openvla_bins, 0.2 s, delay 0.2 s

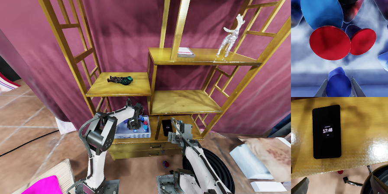R 221 285 685, 4 22 97, 99 9 -6, 91. L -87 259 757, -1 73 69, 100 -4 5, 32. Camera 1107, 4 -78 -62

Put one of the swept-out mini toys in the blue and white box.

128 128 128 128 128 128 255 128 128 128 128 128 128 148
